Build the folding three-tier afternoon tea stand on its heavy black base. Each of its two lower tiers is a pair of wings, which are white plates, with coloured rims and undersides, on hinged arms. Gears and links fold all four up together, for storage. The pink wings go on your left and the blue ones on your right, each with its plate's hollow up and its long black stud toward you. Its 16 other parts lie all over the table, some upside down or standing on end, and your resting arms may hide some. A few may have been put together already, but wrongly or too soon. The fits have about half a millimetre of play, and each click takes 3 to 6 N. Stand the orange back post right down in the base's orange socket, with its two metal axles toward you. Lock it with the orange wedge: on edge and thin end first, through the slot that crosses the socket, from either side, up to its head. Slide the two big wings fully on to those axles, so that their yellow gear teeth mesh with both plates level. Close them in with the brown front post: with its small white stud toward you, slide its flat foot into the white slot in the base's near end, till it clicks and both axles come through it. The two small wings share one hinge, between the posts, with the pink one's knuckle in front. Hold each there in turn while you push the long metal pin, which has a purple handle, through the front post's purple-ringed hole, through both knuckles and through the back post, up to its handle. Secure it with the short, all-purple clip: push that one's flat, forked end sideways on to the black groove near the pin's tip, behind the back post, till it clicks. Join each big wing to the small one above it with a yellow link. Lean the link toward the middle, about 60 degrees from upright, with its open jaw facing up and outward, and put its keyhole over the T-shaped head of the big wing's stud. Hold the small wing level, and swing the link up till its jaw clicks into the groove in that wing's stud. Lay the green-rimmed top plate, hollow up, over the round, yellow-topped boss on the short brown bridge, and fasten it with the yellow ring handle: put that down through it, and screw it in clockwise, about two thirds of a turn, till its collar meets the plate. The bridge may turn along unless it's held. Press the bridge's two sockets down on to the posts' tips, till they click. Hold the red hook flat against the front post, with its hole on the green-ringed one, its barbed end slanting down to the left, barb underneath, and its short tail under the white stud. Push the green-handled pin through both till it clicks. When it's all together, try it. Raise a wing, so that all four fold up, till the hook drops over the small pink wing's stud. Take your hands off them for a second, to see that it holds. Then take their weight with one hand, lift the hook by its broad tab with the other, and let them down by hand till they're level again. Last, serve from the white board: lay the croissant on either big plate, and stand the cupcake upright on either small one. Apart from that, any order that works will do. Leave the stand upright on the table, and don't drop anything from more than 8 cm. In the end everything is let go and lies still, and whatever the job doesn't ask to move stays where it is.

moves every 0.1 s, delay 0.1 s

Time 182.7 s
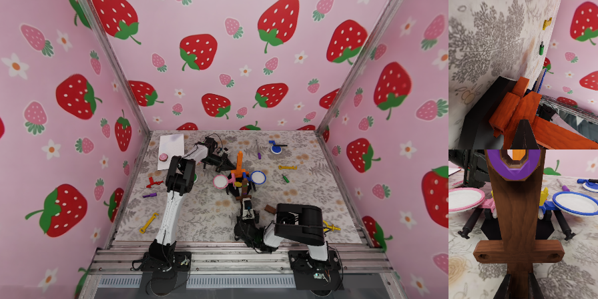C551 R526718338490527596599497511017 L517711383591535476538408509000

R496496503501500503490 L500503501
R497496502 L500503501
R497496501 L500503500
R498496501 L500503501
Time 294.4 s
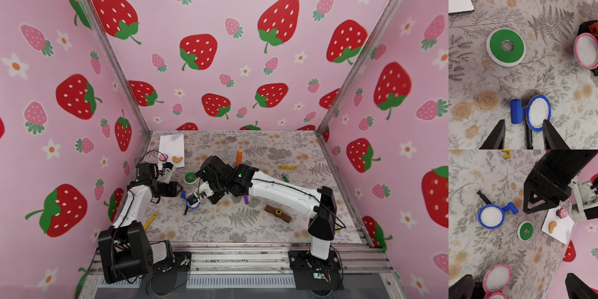C551 R479672336443576532453438563091 L448698347542581541591466475039

L501463499502509516500
L500462498501509518500
L499467498500507516500
R496514502494501502500 L499466498501507516500
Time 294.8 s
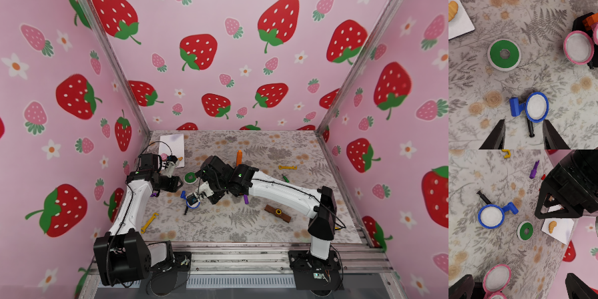C551 R479672336443576532453438563091 L450687349534585541591480465039

R492529504488502504500 L498469496500507517500
R490535503485502505500 L499469497500507516500
R488543506482503505500 L497479498500505512500
R484548505480503506500 L495493496498502507500
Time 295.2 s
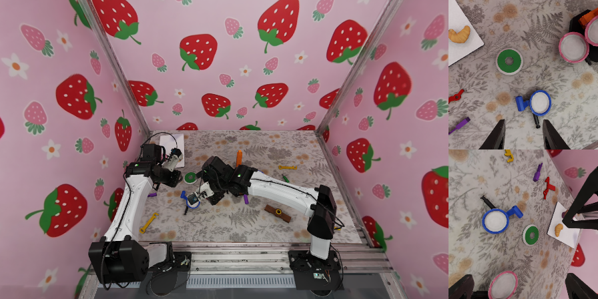C551 R478677337441577526455442568091 L451676350526587542590494457039

R484544503481502506500 L495501496497501505500
R484546502480502506500 L497500498498500503500
R483545502479502507500 L498498500
R484540502480502507500 L498497500
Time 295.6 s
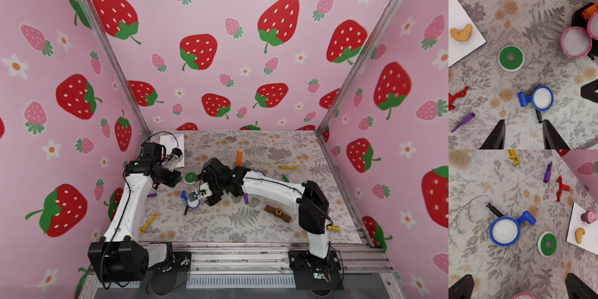C551 R475689338438577514459453578091 L450676348523589540590496456039

R484544502479503506500 L499497501
R485543501479502506500 L500496501
R486541500480502506500 L500498501
R490532499485502504500
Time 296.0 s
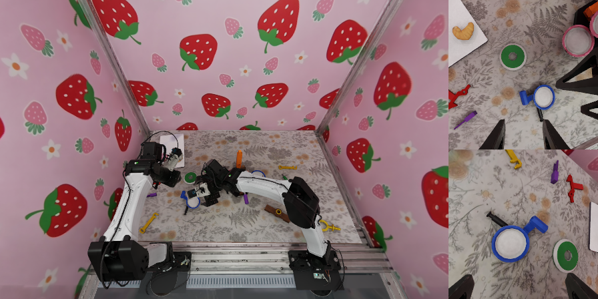C551 R471701340434575503464465587091 L449676348522589539590497456039

R492527498486501504500
R492523498488501504500
R492524499488501503500
R495527500489501501500
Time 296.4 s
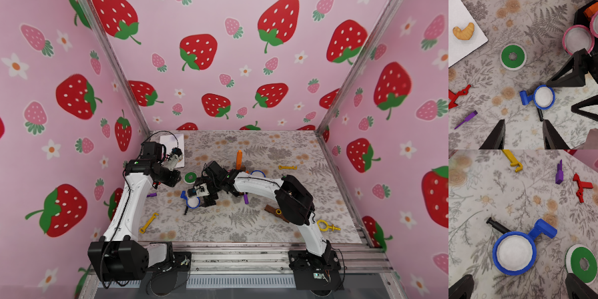C551 R469706340430572496467472590091 L449675348522589539590497456039

R496526499490501500500
R497522499491501501500
R496519500491501501500
R497519500491501501500
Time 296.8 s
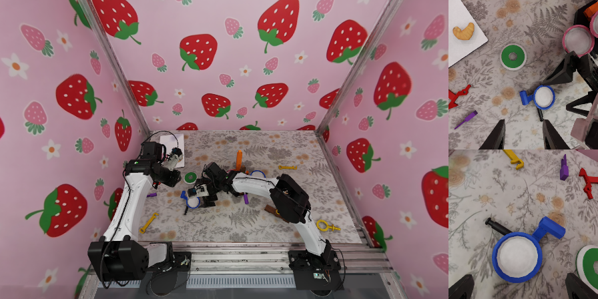C551 R468710340429570492468478592091 L449675348522589539590497456039

R497522500491501500500
R498518499493500500500
R498514499494500500500
R498510499496500500500
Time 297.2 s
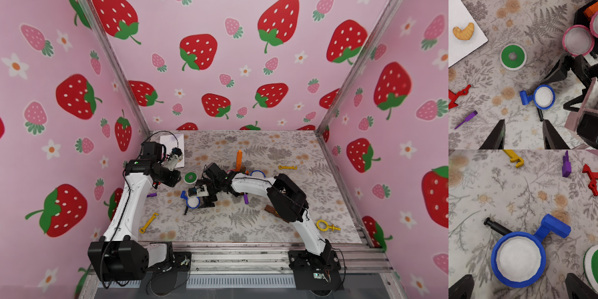C551 R467713340429569490469482593091 L449675348522589539590497456039

R499510500496500500500
R499511500496500499500
R500511500496500499500
R499510500497501499500
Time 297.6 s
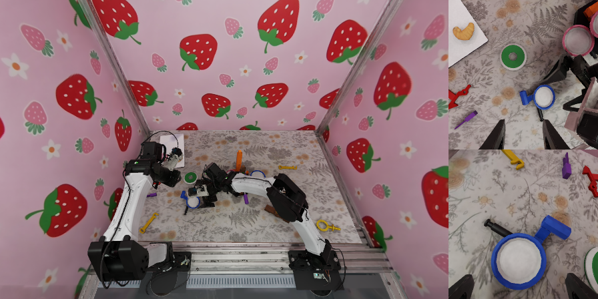C551 R467714340428569489468483593091 L449675348522589539590497456039

R499505500
R498499500
R498497501
R498497501
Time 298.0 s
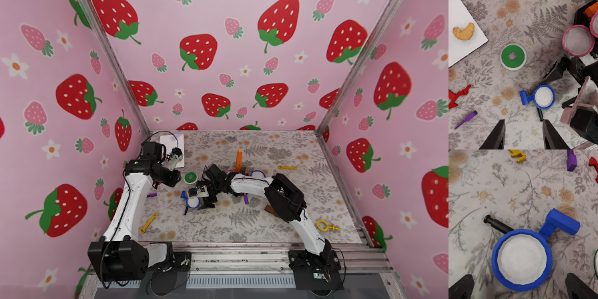C551 R467716340429569487469486594091 L449675348522589539590497456039

R499498500
R499498500
hold
hold
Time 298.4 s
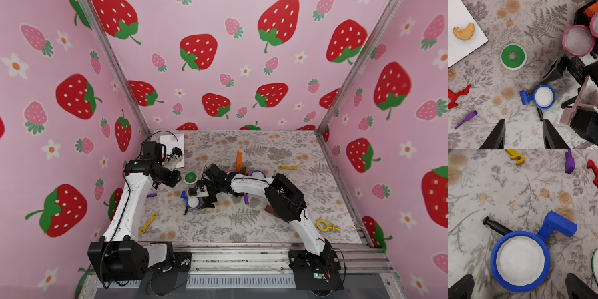C551 R467716340429569488469485594091 L449675348522589539590497456039

R496504498
R492507497
R491508497500499500500
R491510497
R491509496
R491508496
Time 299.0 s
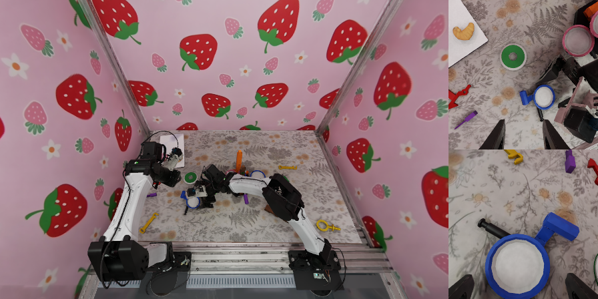C551 R465718341428569487469485594091 L449675348522589539590497456039

R492508496
R492508496
R493508497
R495506498
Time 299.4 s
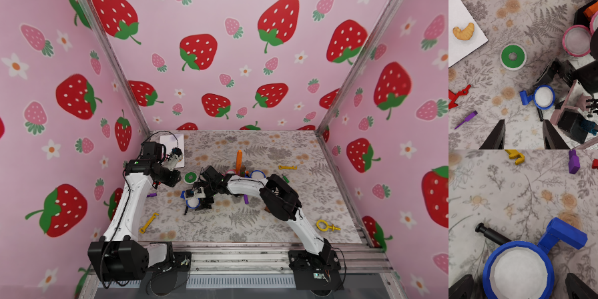C551 R463719340428568487469485594091 L449675348522589539590497456039

R497505499
R498504499
R498503499
R498503499
R498503499
R499504499
